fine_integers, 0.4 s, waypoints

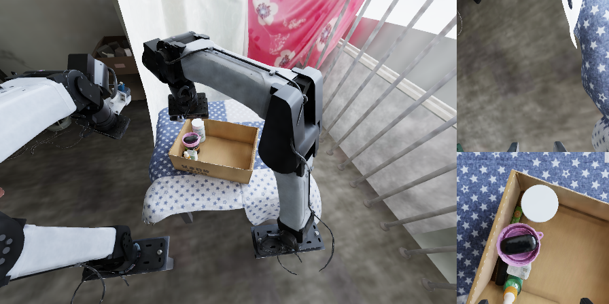R 350 40 211, 37 0 -93, 2 -100 1, 64. L 329 281 192, 43 28 -86, -23 -89 -40, 27. Camera -65 -17 580, 59 -10 -80, -11 -99 4
35034,3979,21116,30823,332,5962,6368,32869,28132,19238,-26894,4512,-5528,2665

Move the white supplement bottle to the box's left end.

35023,4110,20862,30859,312,5868,6408,32868,28138,19240,-26880,4511,-5516,2675
